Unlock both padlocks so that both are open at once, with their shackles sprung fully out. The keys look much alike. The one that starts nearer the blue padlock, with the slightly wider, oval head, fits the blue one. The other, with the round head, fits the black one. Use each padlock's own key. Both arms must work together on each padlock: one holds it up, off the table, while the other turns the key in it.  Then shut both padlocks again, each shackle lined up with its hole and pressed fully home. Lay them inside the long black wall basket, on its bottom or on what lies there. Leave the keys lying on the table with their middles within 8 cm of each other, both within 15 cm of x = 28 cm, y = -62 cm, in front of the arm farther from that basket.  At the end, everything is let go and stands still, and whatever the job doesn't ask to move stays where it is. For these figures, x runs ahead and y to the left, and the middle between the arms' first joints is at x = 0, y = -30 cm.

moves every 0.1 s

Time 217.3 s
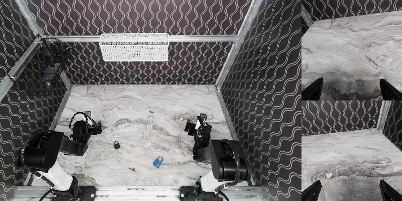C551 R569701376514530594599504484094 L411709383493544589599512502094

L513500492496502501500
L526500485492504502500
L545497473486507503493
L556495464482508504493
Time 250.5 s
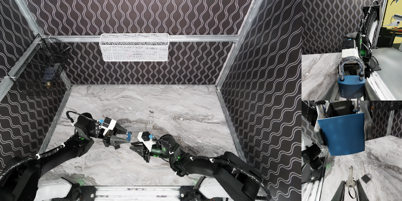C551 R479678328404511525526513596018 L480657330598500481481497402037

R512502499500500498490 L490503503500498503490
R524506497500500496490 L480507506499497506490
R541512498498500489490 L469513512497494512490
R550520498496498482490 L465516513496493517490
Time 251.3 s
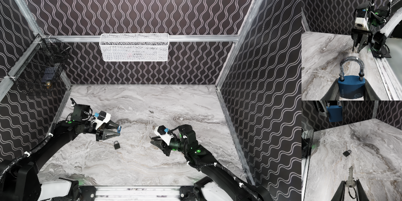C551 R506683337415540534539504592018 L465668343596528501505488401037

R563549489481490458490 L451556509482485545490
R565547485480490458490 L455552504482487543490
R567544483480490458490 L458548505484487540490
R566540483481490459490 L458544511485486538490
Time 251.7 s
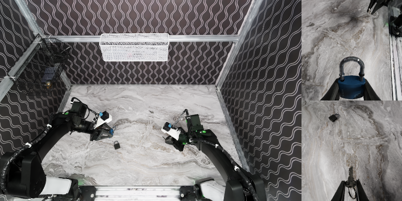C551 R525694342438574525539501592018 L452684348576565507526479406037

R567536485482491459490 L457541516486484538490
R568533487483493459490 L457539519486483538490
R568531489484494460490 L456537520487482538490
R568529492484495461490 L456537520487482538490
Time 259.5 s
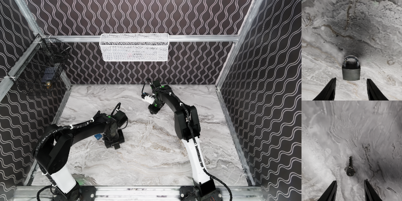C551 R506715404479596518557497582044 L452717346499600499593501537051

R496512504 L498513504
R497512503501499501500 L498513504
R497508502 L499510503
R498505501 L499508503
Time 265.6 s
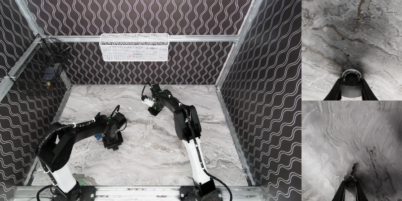C551 R506720401477595521559497580016 L450719345498600496593503538032

R516492454 L510450504512508491490
R515492453 L512451503515513488490
R514492455 L515456500518519485490
R512491455 L517462495521524483490
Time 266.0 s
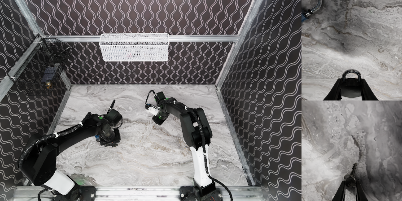C551 R512720386479596518560498580016 L451708345506600507595492530032

R510492461 L520466495523527481490
R508492466 L525465499526529479490
R504494479503500502490 L529462504528530478490
R500496488 L531460505529530477490
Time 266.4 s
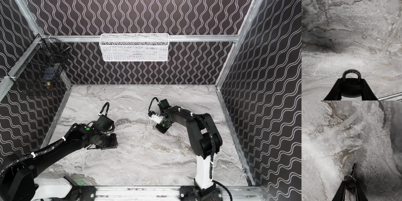C551 R517720372479596518560498580016 L454701340527594522596472500032

R497496497 L532458505530531476490
R496497499 L532455505531531475490
R496497499 L532453505532531474490
R496497499 L531450506532531473490
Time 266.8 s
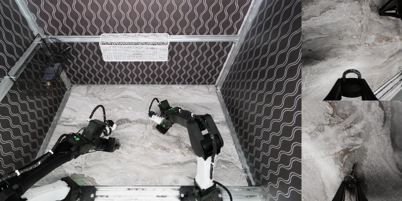C551 R517720372479596519560497580016 L459695337551581529585458469032

R496497499500499501536 L531447505533531473490
R496497499500499501536 L532445503534532473490
R497497499500499501528 L532443500535532472490
R499497501 L531441499536533471490
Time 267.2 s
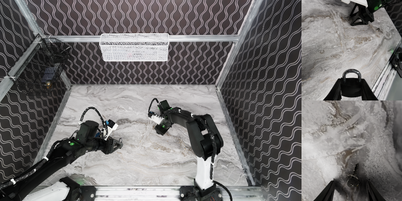C551 R517720372479596519559497580051 L465688336573563527564451441032

R499495501498503498500 L529439497537533471490
R499493501495506495500 L528437495538533471490
R500491501491511491500 L527437493538533471490
R499491503488514488500 L525439491538533471490
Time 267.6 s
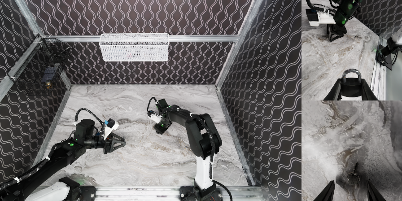C551 R516718372484597516564498577051 L471679335590539517535456417032

R502495500486516485500 L522441489538533471490
R505499495484518484500 L520440487539533471490
R507503492486515486500 L517442486537531473490
R508505491488512489500 L514445486536528474490
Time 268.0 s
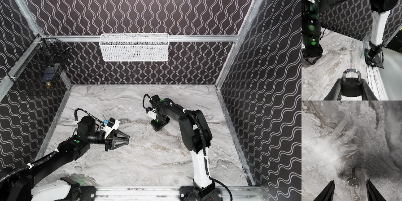C551 R515718373497600506574498568051 L477670333599517499504470405032

R508504492492507492500 L510451486532523478490
R506503495495504495500 L506456487528519482490
R503501498498502497500 L503464488522513487490
L501470491517509490490
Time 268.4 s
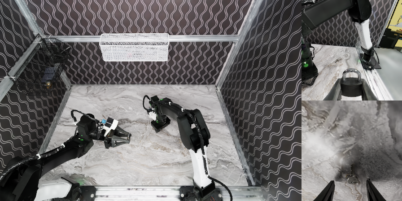C551 R516719371501600502577498564051 L479664332599505487488486402032

L501475493513506493490
L501479495511505494490
L501481495510504495490
L501482496510503495490
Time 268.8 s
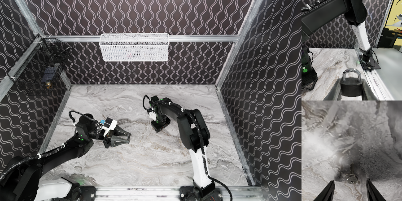C551 R517719371502600501577497564051 L479662331599503484485490402032

L501484497509503496490
L501486498507502497490
L501489499505501498490
L500493499503500499490
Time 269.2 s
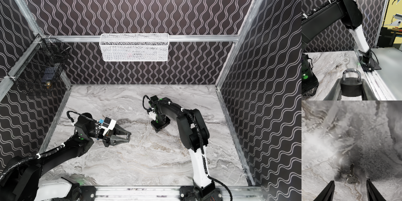C551 R516719372503600501577497564051 L479659330598501482482496402032

L500497499
hold
hold
hold
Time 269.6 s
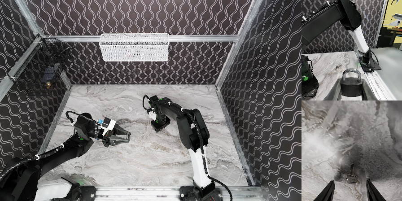C551 R516719372503600501577497564051 L479658330598501482482497402032

hold
R503502500
R506504500
R507507498
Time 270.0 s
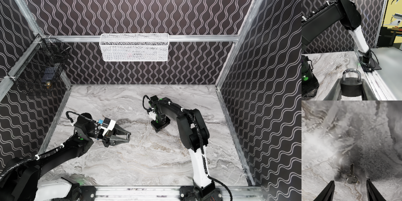C551 R516719372503600501577497564051 L479658330598501482482498402032

R507510497
R504509496
R502507497
R502505498500500500460
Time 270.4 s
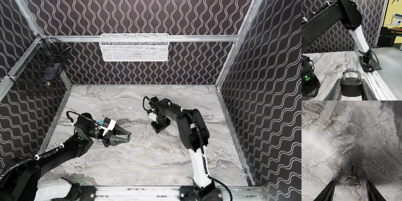C551 R517720371503600500577497564042 L479658330598501482482497402032

R504505498500500500460
R504505498500500500467
R504505498499500500484
R504505497499500500484
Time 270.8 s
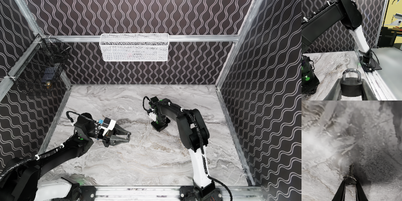C551 R517720371503600501577497564016 L479658330598501483483497402032

R504505497499500500484
R503505496
R503505496
R503505496
R503505496
R503505497
R503505496
R503505496
R503505496
R503501496
R503497496
R503488497
R503479498
R500469496501499502490
R497460495504499505490
R490455490509496511490
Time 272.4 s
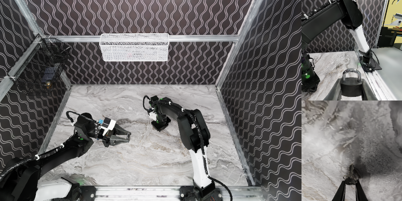C551 R517716370503600500577497564016 L479658330598501483483497402032

R484453486513495517490
R476460476517491523490
R466468474521488528490
R459472475524487532490
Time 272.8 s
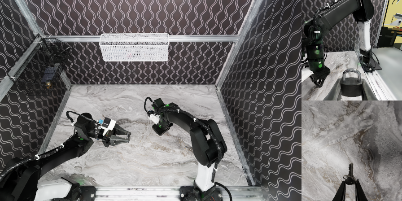C551 R514707359486598512573502568016 L479658330598501483483497402032

R454470481527486535490
R451467486529486538490
R450463487530486539490
R449460486530486539490
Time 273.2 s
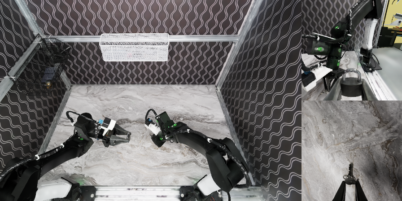C551 R507706349461589526564506576016 L479658330598501483483497402032

R448456486531486540490
R449453485531487541490
R450449484531487542490
R451445483531487543490
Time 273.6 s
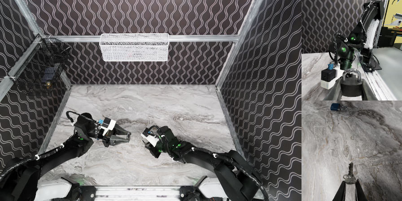C551 R495705338432564535550506586015 L479658330598501483483497402032

R452439483532487544490
R455434483532489543490
R459433483530490542490
R468429487526492537490
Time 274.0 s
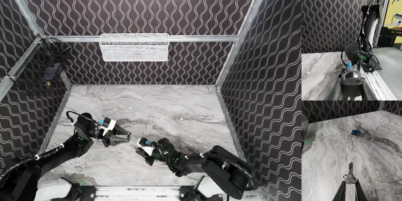C551 R483701331413535535538501593015 L479658330598501483483497402032

R477426492523495533490
R486426498519498527490
R493436499514499520490
R498450500510500514490
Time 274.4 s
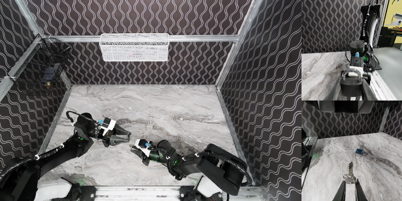C551 R478690329408517534534497594015 L479658330598501483483497402032

R499454501508500512490
R498465502506500510490
R498472502505500508490
R498474502505500508490
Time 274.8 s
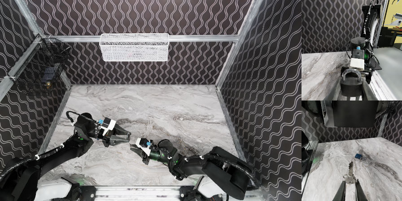C551 R479685329407513535534495594015 L479658330598501483483497402032

R498474502505500508490
R498473502505500508490
R498473502505500508490
R498475501505500508490
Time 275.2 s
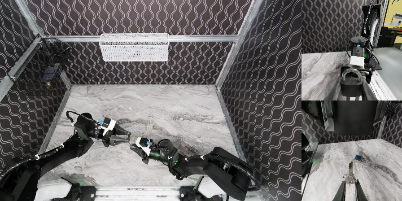C551 R478683329407510535534495594015 L479658330598501483483497402032

R499481501504500506490
R499488500503500504490
R499493500502500502490
R499495500
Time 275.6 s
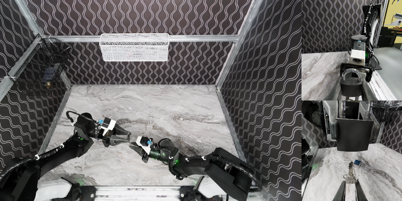C551 R478679330406505535535494594015 L479658330598501483483497402032

R500498500
hold
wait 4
R500500498496498500490
R501499496492497500490
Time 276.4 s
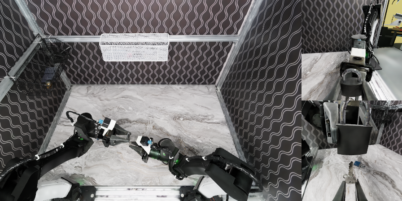C551 R478678330406504535535494594015 L479658330598501483483497402032

R501498495488496500490
R501500494486495499490
R500502496489496498490
R500504498492497497490
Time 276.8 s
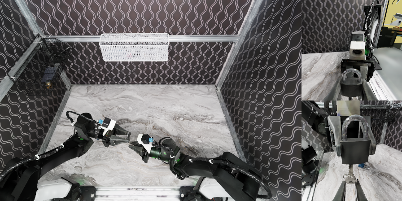C551 R478675328405504531531502595015 L479658330598501483483497402032

R500505500495498497490
R501505501496499498490
R501505501497499498490
R501505501497499498490
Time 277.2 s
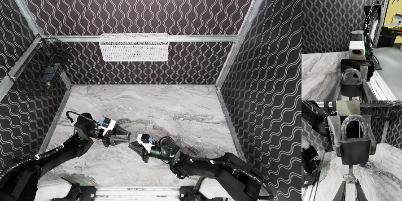C551 R478675327405505530530503595015 L479658330598501483483497402032

R501505501497499498490
R500505501497500498490
R500504501
R500504500
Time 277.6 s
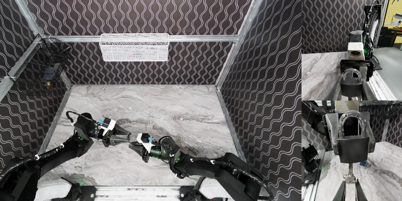C551 R478675328405507530530505595015 L479658330598501483483497402032

R500502500
hold
hold
hold
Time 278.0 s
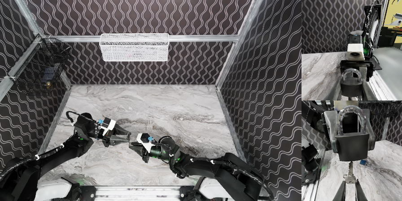C551 R478676328405508530530506595015 L479658330598501483483497402032

hold
R501498501501500501490
R501496501
R501494501503500501490
R501492501503500501490
R500491501504500501490
R500492502504500500490
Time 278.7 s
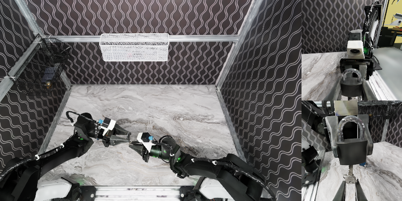C551 R478674328405507530530505595015 L479658330598501483483498402032

R499490502505500500490
R499488502506500501490
R499489502506499501490
R499491501505500501490
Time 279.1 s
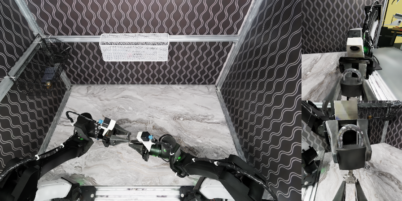C551 R478673328405506530530504595015 L479658330598501482483498402032

R498488502506501501490
R498487502506502501490
R498484503507500502490
R499482504508499503490
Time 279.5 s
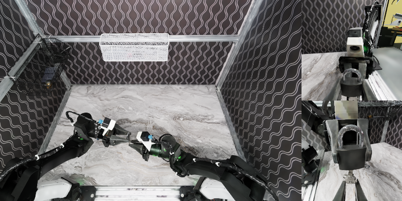C551 R478672329405508530530503595015 L479658330598501483483498402032

R498480504508498503490
R498477502509498504490
R498474502509499505490
R498472502510499505490
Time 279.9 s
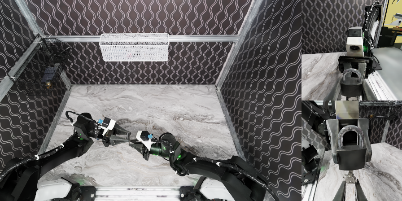C551 R478672329405509529529501596015 L479658330598501483483498402032

R498472502510499506490
R498473502510499506490
R498473502509500507490 L500502500
R498473501509500507490 L500502500
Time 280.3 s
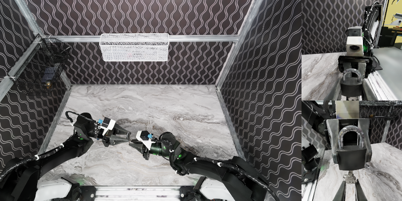C551 R478672329405509528528500596015 L479657330599501483483499402032

R498473501509500507490 L500502500
R498473502509500507490 L500502500
R498474502509500507490
R498475502508500507490 L500503500
R498477501507500507490 L500504499
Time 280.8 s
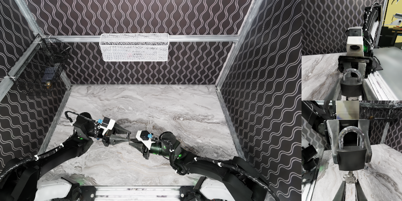C551 R478671329405508529529498596015 L479657330599500483483500401032

R498478501506500506490 L500505499
R499479501505500506490 L500506499497500501490
R499479502505500506490 L500506499497500501490
R499481501504500506490 L500507499496501501490
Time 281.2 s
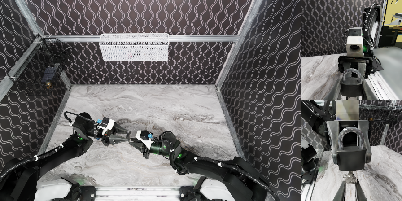C551 R478670330404507529529497596015 L479655330599500483483502401032

R499483501504500506490 L500509500495500502490
R499485500504500505490 L500510500495501502490
R499486501503500505490 L500511500495501503490
R499486500503500505490 L500511500494500503490
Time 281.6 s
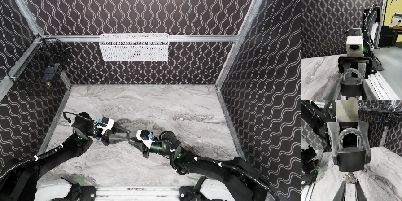C551 R478668330404505529529496596015 L479654330598499483483504402032

R500488501503500504490 L500513499494500503490
R500491500502500503490 L500515499493500503490
R500493500 L500517499493500503490
R500495500 L500517500492500503490
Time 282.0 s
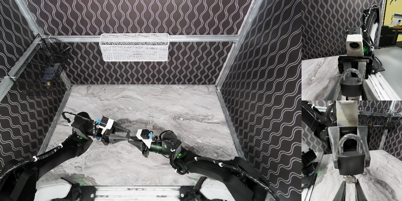C551 R478666330404502529529494596015 L479653330598499483483506402032

L500518500492500504490
L500518500492500504490
L500519500491500504490
L500519500491500504490
R500502499499503501490 L500519500491500504490
R500503499499505501490 L500519500491500504490
R501502499499502501490 L500519500491500504490
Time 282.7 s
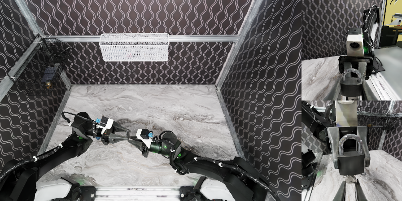C551 R477666330405502530530495595015 L479653330599499483483506402032

R503500498500498501490 L501519499491501504490
R503499497501498501490 L501519498491501504490
R501497497501500501490 L501519498491501504490
R501497497 L501519499491501504490
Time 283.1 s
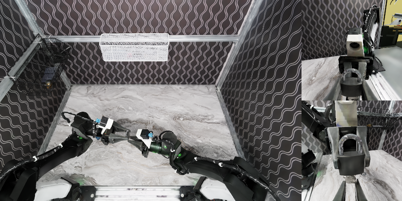C551 R477666330405502530530495595015 L479653330599498483483506402032

R501497498 L501519499491501504490
R502498498 L501519499491501504490
R502498498 L501519499491501504490
R502498498 L501519499491501504490
R502498498 L501519499491501504490
R502498499 L501519499491501504490
R502499499 L500520499490501504490
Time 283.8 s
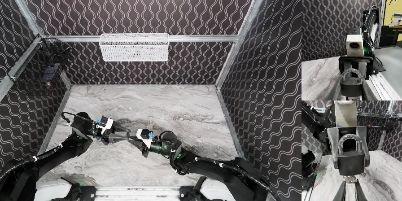C551 R478665330405501530530495595015 L479652330598498483483507402032

L500521499490500505490
L500522500490500505490
L500522500489500505490
L500522500490500505490
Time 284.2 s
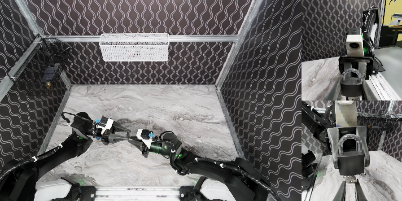C551 R478665330405501530530494595015 L479652330598498482483507402032

L500522501490500505490
L500522501490500505490
L499521501490500505490
L499521501490500504490
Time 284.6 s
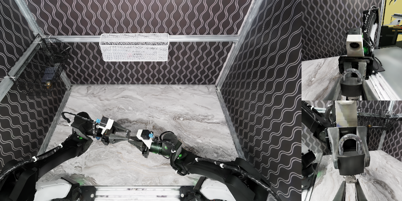C551 R478665330405501530530495595015 L479653330598498482482506402032

L499521501491500504490
L499521501491500504490
L499521501491500504490
L499521501491500504490
R499496500504498501490 L499527501491500504490
